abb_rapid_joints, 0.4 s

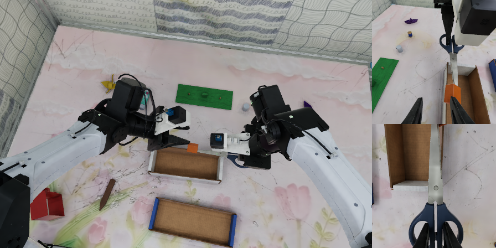R joints 23 111 88 -62 -13 -70, 341 -115 91, -2 24 -97, 100 5 -1, 18. L joints -19 106 65 -11 50 44, 365 43 116, 11 -86 -49, -99 -15 4, 37. Camera 150 12 767, 35 4 -94, 15 -99 1
T_ROB_R: MoveAbsJ [22.8,111.4,88.2,-62.0,-13.3,-69.6], vmax, fine, tool0;
T_ROB_R: g_MoveTo 17.9;
T_ROB_L: MoveAbsJ [-18.6,106.2,64.7,-10.8,49.6,43.8], vmax, fine, tool0;
T_ROB_L: g_MoveTo 37.3;

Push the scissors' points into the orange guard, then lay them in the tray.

T_ROB_R: MoveAbsJ [38.8,116.0,91.8,-59.0,-9.5,-52.5], vmax, fine, tool0;
T_ROB_R: g_MoveTo 11.3;
T_ROB_L: MoveAbsJ [-11.1,108.4,72.3,-23.3,28.9,17.2], vmax, fine, tool0;
T_ROB_L: g_MoveTo 38.1;
